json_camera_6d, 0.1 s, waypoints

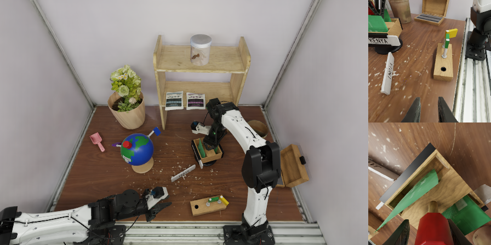R 126 105 887, -15 62 77, 47 -64 60, 47. L -67 313 732, 85 4 53, 34 73 -59, 25. Camera 883, 0 -64 -77
{"right": {"position": [0.126, 0.105, 0.887], "rotation": [-0.869, -0.453, 0.198, 0.473, -0.644, 0.602], "gripper": 0.047}, "left": {"position": [-0.067, 0.313, 0.732], "rotation": [0.408, -0.685, -0.604, 0.341, 0.728, -0.595], "gripper": 0.025}}

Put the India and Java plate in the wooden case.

{"right": {"position": [0.120, 0.085, 0.881], "rotation": [-0.862, -0.490, 0.132, 0.471, -0.676, 0.566], "gripper": 0.048}, "left": {"position": [-0.067, 0.312, 0.731], "rotation": [0.410, -0.687, -0.600, 0.342, 0.726, -0.597], "gripper": 0.026}}
